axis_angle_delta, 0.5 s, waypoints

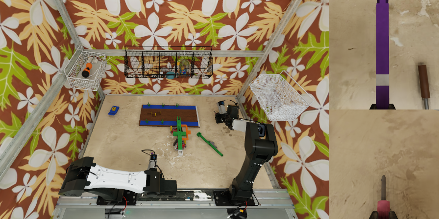R 514 -325 51, 76 12 -64, 21 -97 7, 11. L 91 133 94, 51 12 -85, -4 -99 -16, 12. Camera -109 64 874, 63 0 -78, 0 -100 1

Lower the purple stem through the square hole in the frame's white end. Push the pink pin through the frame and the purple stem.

right position: -9.2 5.4 2.1; rotation: -0.01 0.36 0.93 27.3; gripper: 0.0
left position: 1.7 -2.3 4.5; rotation: 0.48 -0.08 -0.87 26.9; gripper: 0.0
